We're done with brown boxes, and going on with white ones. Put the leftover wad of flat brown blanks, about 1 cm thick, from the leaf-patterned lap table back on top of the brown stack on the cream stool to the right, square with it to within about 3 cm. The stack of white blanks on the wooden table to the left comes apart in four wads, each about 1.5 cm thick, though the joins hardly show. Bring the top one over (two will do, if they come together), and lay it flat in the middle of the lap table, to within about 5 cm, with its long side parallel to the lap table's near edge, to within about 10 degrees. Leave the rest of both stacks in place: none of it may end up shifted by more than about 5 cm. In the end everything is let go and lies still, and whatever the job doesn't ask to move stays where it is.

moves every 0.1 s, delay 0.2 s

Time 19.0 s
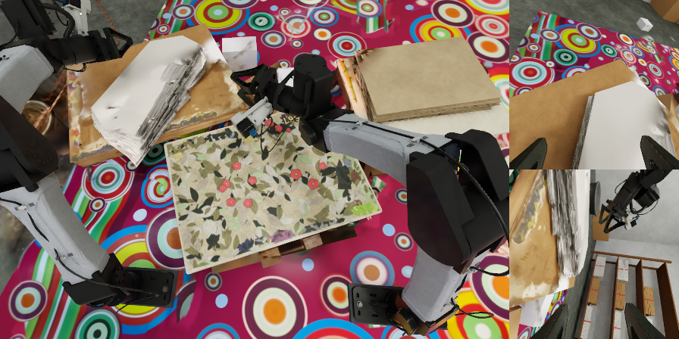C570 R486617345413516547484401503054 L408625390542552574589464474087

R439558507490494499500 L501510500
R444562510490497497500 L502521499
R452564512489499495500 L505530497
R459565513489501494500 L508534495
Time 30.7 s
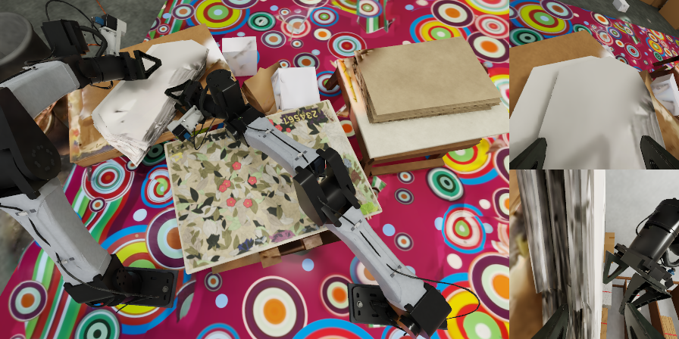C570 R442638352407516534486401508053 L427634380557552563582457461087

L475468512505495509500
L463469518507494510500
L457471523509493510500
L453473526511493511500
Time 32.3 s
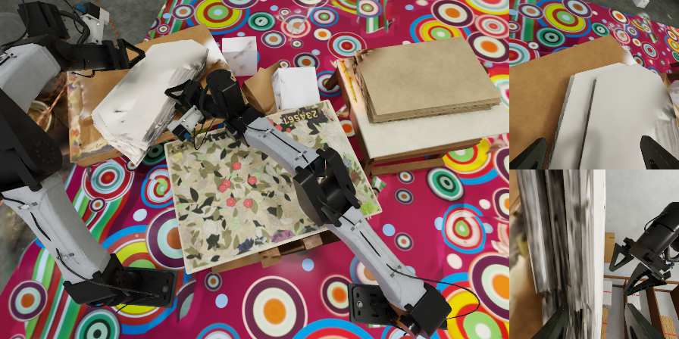C570 R442638352407516534486401508053 L415631384548560564587463469087

L502488501
L502492500
L502498500
L502501500
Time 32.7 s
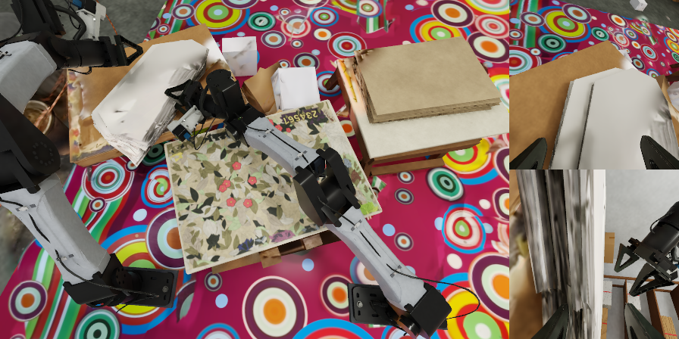C570 R442638352407516534486401508053 L415627385548558566588465467087

L501502500
hold
L501502500
hold
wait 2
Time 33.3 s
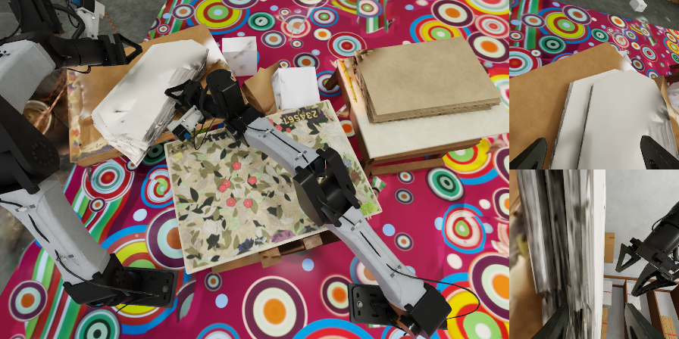C570 R442638352407516534486401508053 L415626385548558566588465467087

hold
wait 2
L504512498
L508524495500501499500
L513535489497501498500
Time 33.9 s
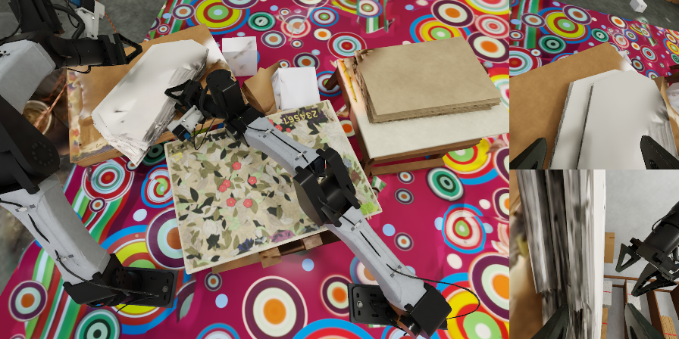C570 R442638352407516534486401508053 L415626385548557567588465467087

L518540485494501498500
L521530486495501498500
L521522487497501499500
L514512489
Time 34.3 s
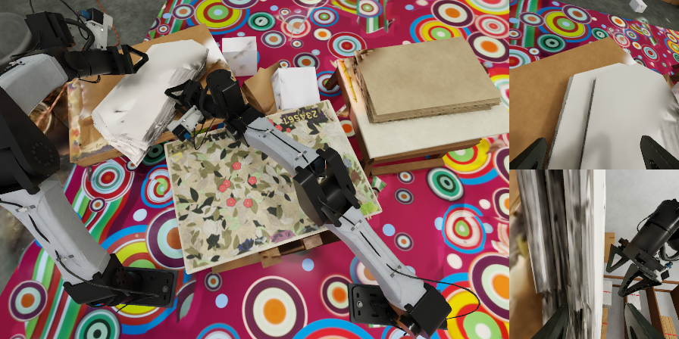C570 R442638352407516534486401508053 L417634384548556567587465467087

L507506491
L503504493
L503505494
L503507494497500501500
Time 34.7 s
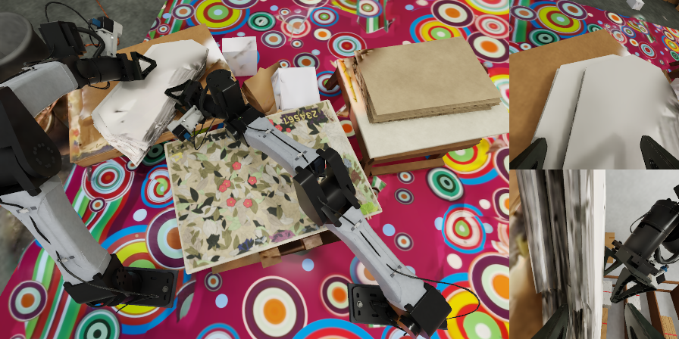C570 R442638352407516534486401508053 L421637382550556566587464466087

L503507494497500501500
L502506495
L502505496
L501504497
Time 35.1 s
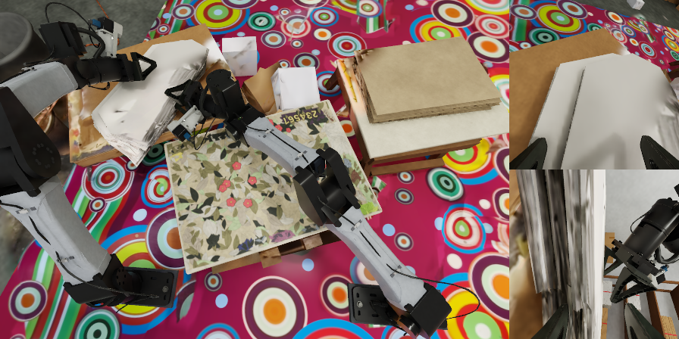C570 R442638352407516534486401508053 L421637382550556566587464466087

L501504498
L501503498
L500503499
L500503499
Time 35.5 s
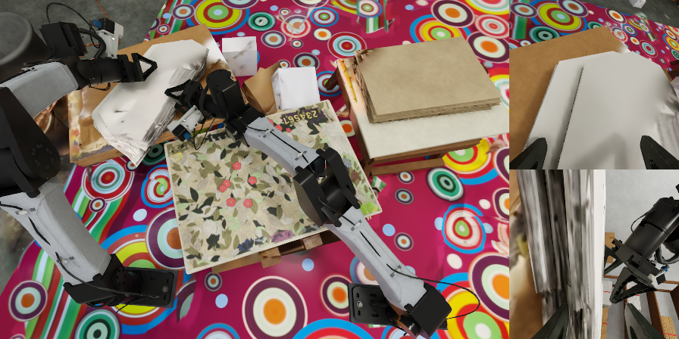C570 R442638352407516534486401508053 L421637381549557566587464467087

L500503499
L500503499
L500503500
L500503500
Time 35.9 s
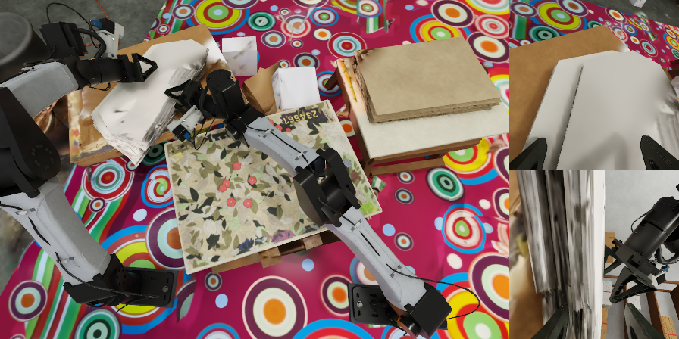C570 R442638352407516534486401508053 L422638381549558565587464466087

L500502500
L500502500
L500502500
L500502500
L500502500
L500502500
L500502500
hold
L503503497
L506505495
L509505492
L513506490
L516506490
L518506490498500498500
L521506490497500497500
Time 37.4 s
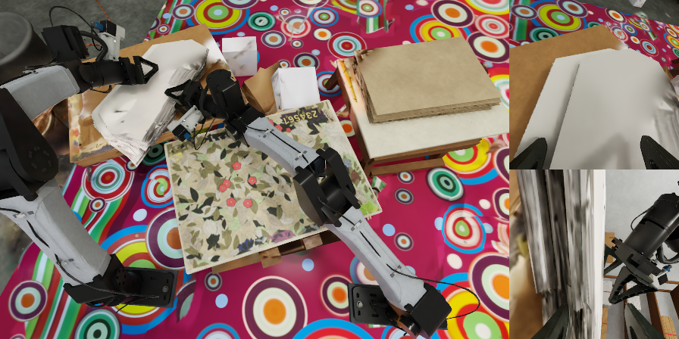C570 R442638352407516534486401508053 L423638379548557567588466466087

L523505489497500496500
L527505487496501495500
L530504487496501494500
L527504489495502494500
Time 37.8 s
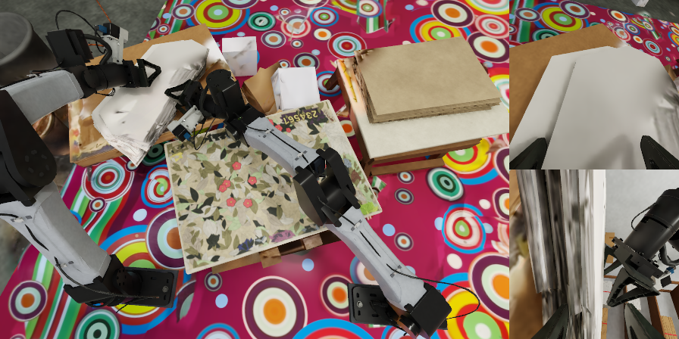C570 R442638352407516534486401508053 L424638378545557569589470467087

L525504491495503494500
L523504492496504493500
L522503493497504493500
L523504492496504493500
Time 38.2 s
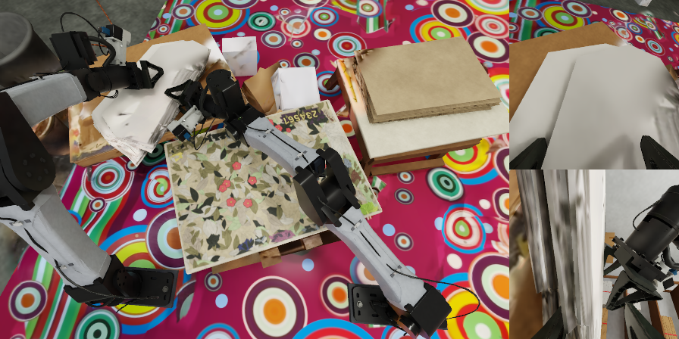C570 R442638352407516534486401508053 L426638377543558569590470469088

L522503492496504493500
L521504493496504494500
L518504495497504495500
L516504495498504495500
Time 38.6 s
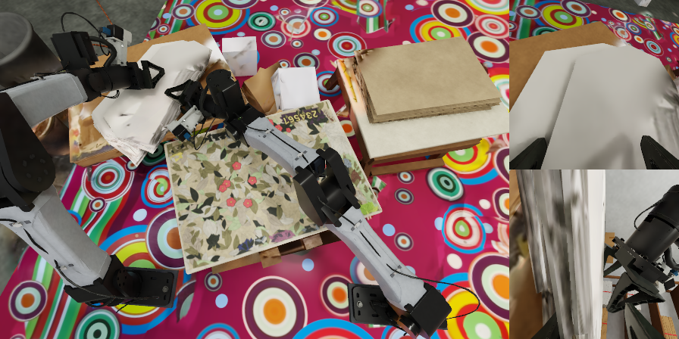C570 R442638352407516534486401508053 L427638376544558569590469469088

L515504495498504495500
L512504496498504496500
L508505497498503497500
L506505498
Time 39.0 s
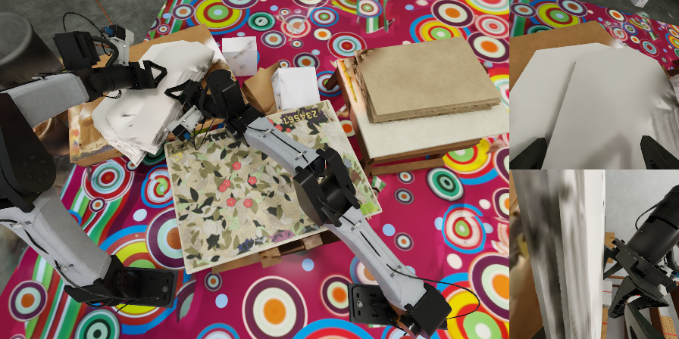C570 R442638352407516534486401508053 L429637376546557568589466468088

L504505499
L503505499
L503505499
L502505499
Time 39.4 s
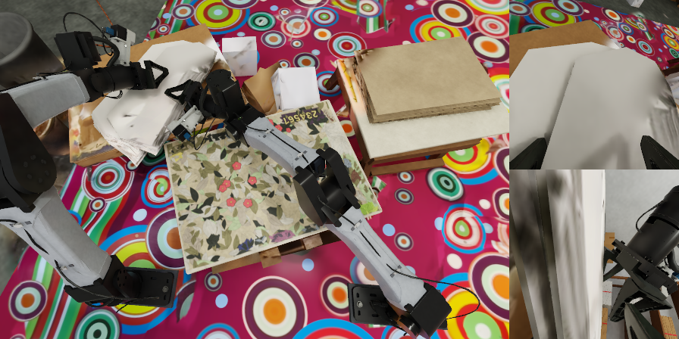C570 R442638352407516534486401508053 L430637375548557567588465467088

L502505499
L502506500
L501506500
L501505500
L501505500
L501506500
L501505500
R502500500499500500492 L493496499498498499500
R503500499499500500493 L485487499497497497500
R504500499499500500460 L471467499497496496500
R505497499500500500460 L455448501498495497500
R505490502501502501475 L443432505503495499500
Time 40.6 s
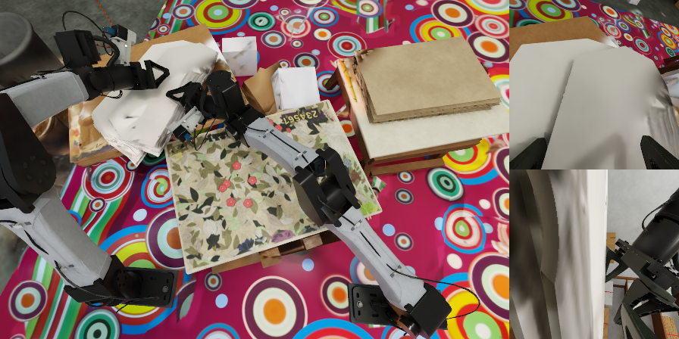C570 R442640351407517533485402509037 L431637373551559563586461468088

R506497505500503499489 L438419512511495502500
R506495505499504498491 L441423518516496507500
R506492505499503498492 L441437516515495510500
R506487505499503498492 L450458514514495512500
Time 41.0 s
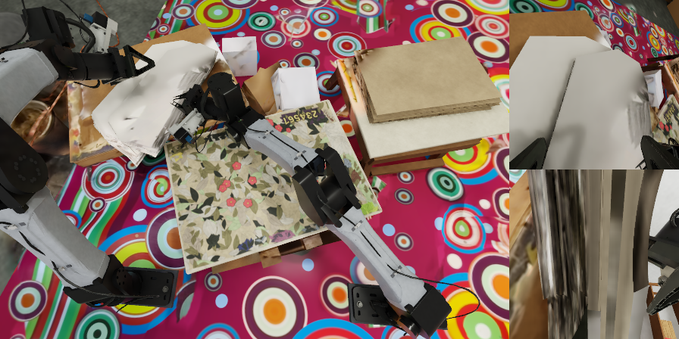C570 R442639350406515531487401507010 L426625370558560555581447474088

R506482505499503499492 L456474514512495512500
R511475503499503499492 L459486512510494512500
R516470501499503500492 L459486512510493512500
R525464493499504500492 L459487512510493512500
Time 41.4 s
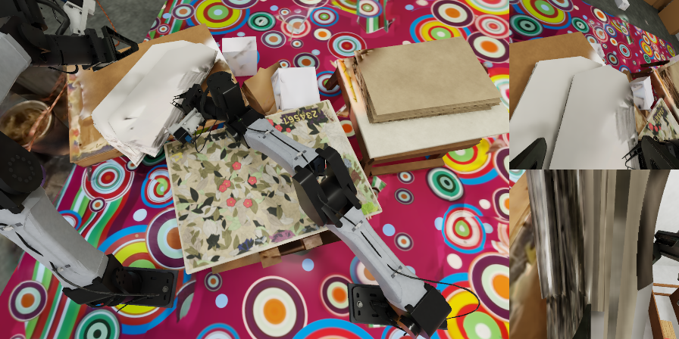C570 R442639350406516531486401507009 L422615371559557557580447471088

R531457487500505501493 L459488512509493512500
R536458481500509501493 L464490510507493511500
R539460478500513502493 L475494508505495509500
R542463474500517502493 L488502504501497506500
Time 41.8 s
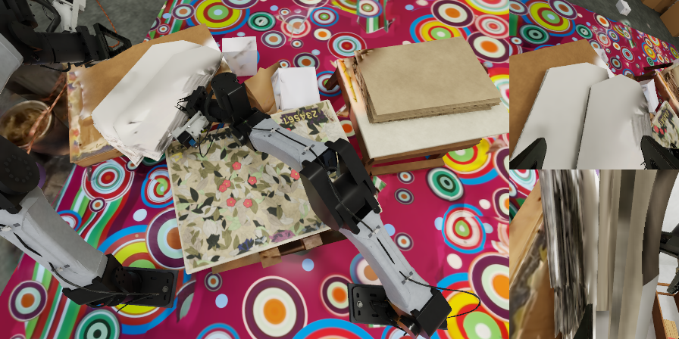C570 R448636344408520532482402509009 L417612372555556562582452470088

R545465471500521502493 L495503503500499503500
R548467463500524502493 L498502502
R551470458500526503493 L499503501
R557472453500529502493 L500503500
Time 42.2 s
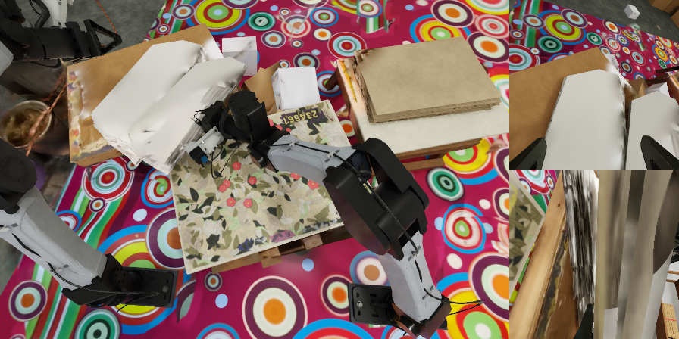C570 R461634333414523544480403513009 L412611374550557565586459471088

R562473451501530502493 L501502499
R564471450503532502493
R563458453507533505493
R561452457508533508493
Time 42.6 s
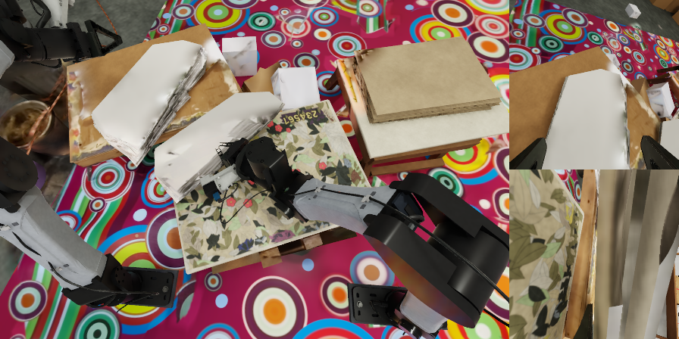C570 R479639312429534562477406525009 L412611374549557565586459471088

R561457461508534509492
R551475474506530509492
R543494484504526508492
R530506497502519507491
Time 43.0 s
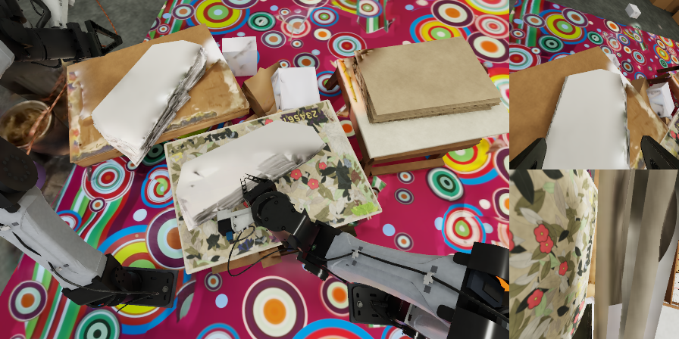C570 R495637292448535578479406529010 L412611374549557565586459471088

R519509504502514507491
R510502507502509506491
R507496504502506504491
R505487504504505505491
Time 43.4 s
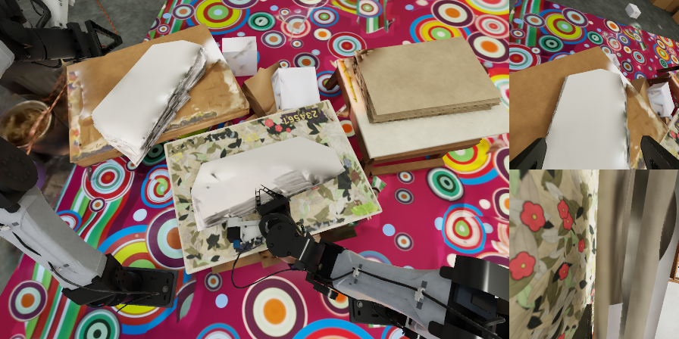C570 R503643289459535584486406532010 L412611374549557565586459471088

R505486504504504504491
R505487504504504504491
R504487504504504504491
R503487504503503503491
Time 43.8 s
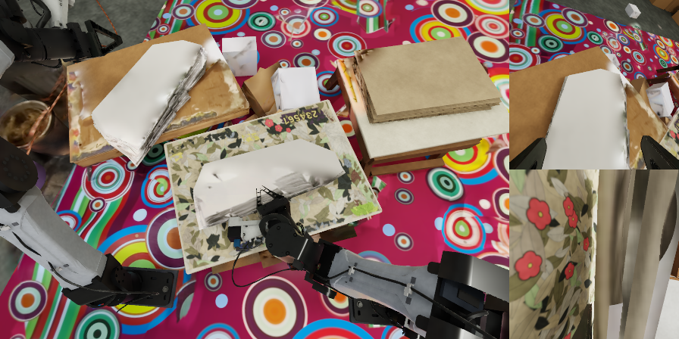C570 R504644289460536585487407533010 L412611374550557565586459471088

R502490503503502502491
R501491501502501502491
R500492501
R500493500
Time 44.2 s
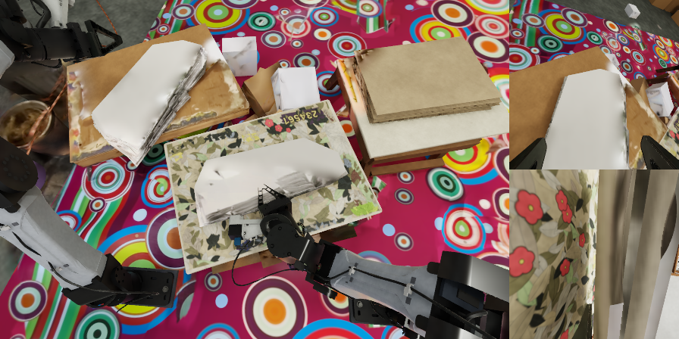C570 R505643290462533587489406531010 L412611374550557565586458471088

R499494500
R499496500
hold
hold
